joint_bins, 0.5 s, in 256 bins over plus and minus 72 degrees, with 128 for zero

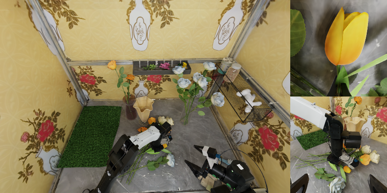R joints 14 10 25 -28 -34 -4, 162 -172 242, 67 72 -18, 73 -68 -5, 94. L joints -48 131 103 -65 0 22, 286 -12 19, -3 4 -100, -94 -34 1, 4. Camera -50 62 877, 70 -2 -72, -3 -100 0

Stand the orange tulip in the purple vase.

129 128 128 128 129 128 254 132 105 130 125 135 130 0
